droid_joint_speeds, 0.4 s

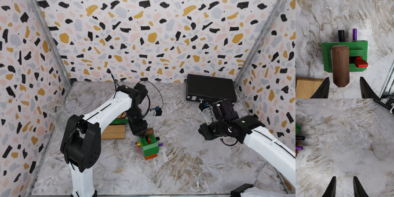R joints 24 68 57 -47 0 0, 276 -189 174, 48 20 -85, 39 -92 1, 28. L joints -29 108 92 -70 18 41, 293 87 129, -9 -31 -95, -94 -29 18, 51. Camera -136 88 848, 66 -4 -75, -2 -100 3

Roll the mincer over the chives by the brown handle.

[0.00, 0.00, 0.00, 0.00, 0.00, 0.00, 0.71, -0.01, 0.01, -0.06, 0.08, 0.01, -0.01, 0.47]
